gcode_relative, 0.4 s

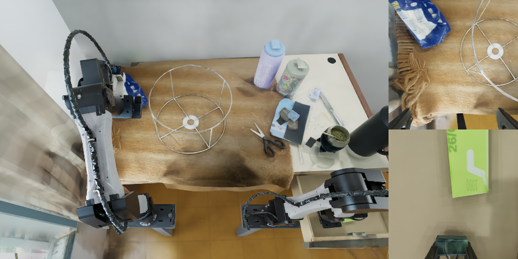R 16 -483 -92, 5 -33 -94, -100 -8 -2, 28. L 278 270 311, 49 -2 -87, -2 -100 0, 93. Camera -127 36 914, 48 2 -88, 1 -100 -2

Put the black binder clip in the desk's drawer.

T1 G91 G1 X-0.2 Y1.1 Z-5.2 A-0.1 B0.0 C0.0 S44.0
